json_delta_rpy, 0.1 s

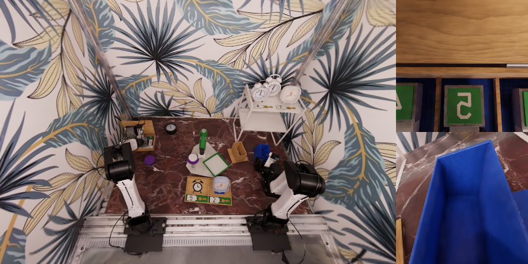R 346 -362 40, 92 -10 -37, -22 -92 -32, 50. L 498 421 22, 61 4 -79, 7 -100 0, 20. Camera -94 68 887, 62 -3 -79, -1 -100 3

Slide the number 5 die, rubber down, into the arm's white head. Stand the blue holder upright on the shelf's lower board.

{"right": {"position": {"x": -0.1, "y": -0.7, "z": 14.9}, "rotation": {"roll": -0.1, "pitch": -0.4, "yaw": 0.0}, "grip": 0.41}, "left": {"grip": 0.07}}
